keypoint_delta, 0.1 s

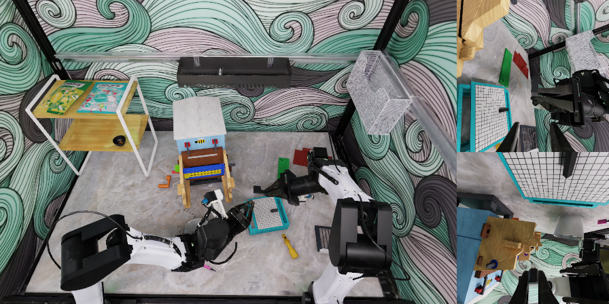R 128 733 448, -81 57 14, -3 20 -98, 10. L 58 717 389, 61 15 78, 40 -91 -13, 32. Camera 885, 0 76 65, 100 0 0

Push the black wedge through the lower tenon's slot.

R501503491494497482494491501 L500500500498504501502496499
